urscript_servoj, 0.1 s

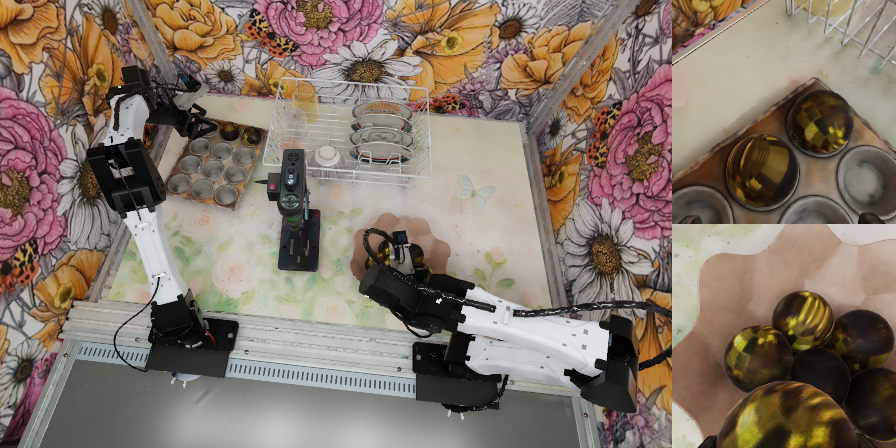R joints 72 58 42 -54 34 52, 154 -138 137, 63 11 -77, 22 -97 5, 57. L joints 22 141 128 -56 50 58, 551 392 122, 50 -61 -61, -74 -67 6, 67. Camera -133 -23 895, 46 3 -89, 10 -99 2
servoj([1.2586, 1.0048, 0.7376, -0.9345, 0.6004, 0.9036]) # right
rq_move(99) # right
servoj([0.3814, 2.4571, 2.2289, -0.9758, 0.8641, 1.0184]) # left
rq_move(70) # left

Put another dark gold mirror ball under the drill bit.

servoj([1.2682, 1.0165, 0.7319, -0.8876, 0.6164, 0.9187]) # right
rq_move(107) # right
servoj([0.3790, 2.4372, 2.1913, -0.9639, 0.8657, 1.0391]) # left
rq_move(30) # left
